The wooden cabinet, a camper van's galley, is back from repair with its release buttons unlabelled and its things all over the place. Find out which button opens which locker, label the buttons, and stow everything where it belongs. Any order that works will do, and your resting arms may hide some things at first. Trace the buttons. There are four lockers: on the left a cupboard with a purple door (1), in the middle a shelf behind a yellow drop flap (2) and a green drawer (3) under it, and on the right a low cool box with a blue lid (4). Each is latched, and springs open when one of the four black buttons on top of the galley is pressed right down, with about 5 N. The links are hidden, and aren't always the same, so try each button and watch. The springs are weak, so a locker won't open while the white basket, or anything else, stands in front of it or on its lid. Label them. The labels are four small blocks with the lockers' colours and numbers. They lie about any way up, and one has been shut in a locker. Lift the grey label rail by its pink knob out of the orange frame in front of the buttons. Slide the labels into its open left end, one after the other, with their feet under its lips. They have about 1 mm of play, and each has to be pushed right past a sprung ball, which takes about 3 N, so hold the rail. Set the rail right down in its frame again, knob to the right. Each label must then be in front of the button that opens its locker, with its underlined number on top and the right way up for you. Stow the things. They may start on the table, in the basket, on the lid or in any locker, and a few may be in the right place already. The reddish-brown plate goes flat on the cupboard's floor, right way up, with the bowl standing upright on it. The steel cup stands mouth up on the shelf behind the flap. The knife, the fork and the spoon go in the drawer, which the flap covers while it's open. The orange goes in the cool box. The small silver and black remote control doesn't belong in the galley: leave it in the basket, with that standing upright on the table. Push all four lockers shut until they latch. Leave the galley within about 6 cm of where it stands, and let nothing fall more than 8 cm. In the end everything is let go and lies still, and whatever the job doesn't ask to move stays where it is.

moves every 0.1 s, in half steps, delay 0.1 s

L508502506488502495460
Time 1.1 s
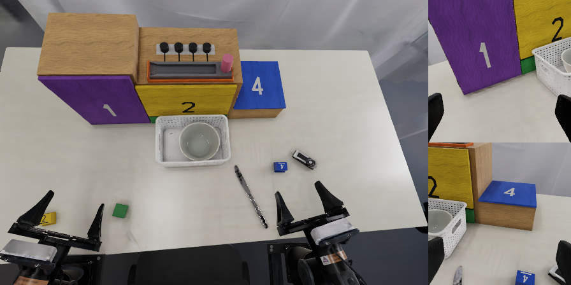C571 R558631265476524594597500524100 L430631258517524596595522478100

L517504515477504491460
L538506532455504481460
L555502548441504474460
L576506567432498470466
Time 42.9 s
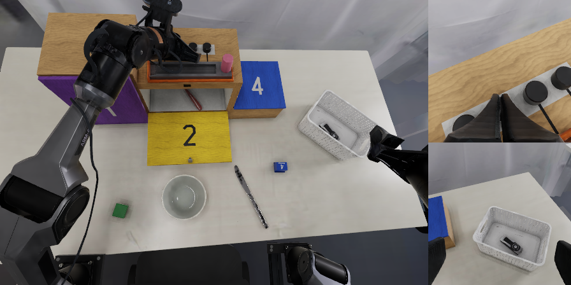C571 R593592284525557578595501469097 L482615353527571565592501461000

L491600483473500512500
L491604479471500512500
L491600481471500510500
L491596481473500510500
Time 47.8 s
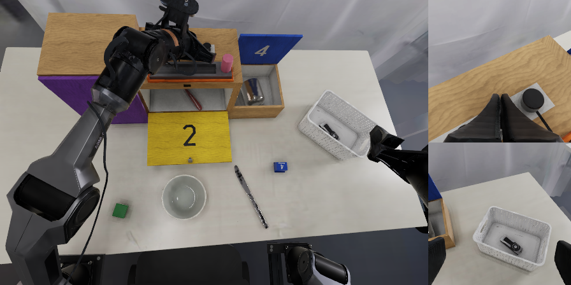C571 R593592284525557578595501469097 L491612355533564570590501457000

L530494496502524498500
L548500495504534496500
L544504497504532496500
L536504494504528496500
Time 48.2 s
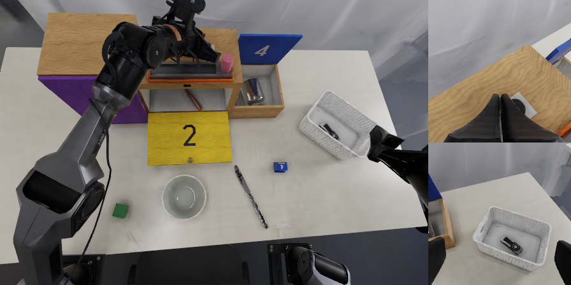C571 R593592284525557578595501469097 L497610355543561567584502445000

L518504495500516498500
L508502497498508500500
hold
L498502496
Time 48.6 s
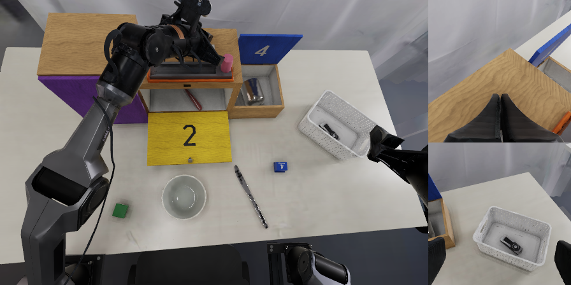C571 R593592284525557578595501469097 L501610355549559564578502438000

L496504496
L496506498
L496504498
hold
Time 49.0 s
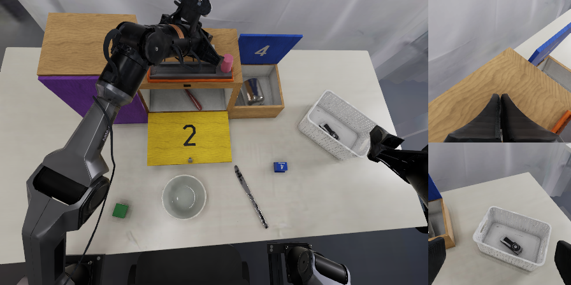C571 R593592284525557578595501469097 L501610355549560563578502438000

hold
hold
hold
L500512500
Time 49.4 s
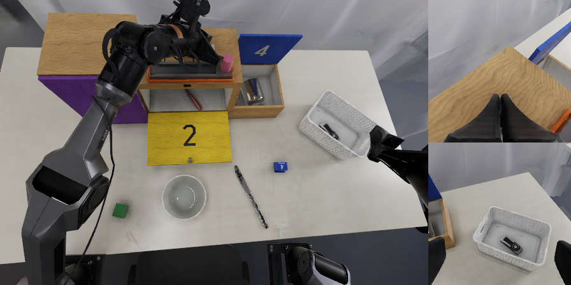C571 R593592284525557578595501469097 L501611354549560563578501438000

L500526500
L500540500500500500500
L500540502500500502500
L498562494492502507500
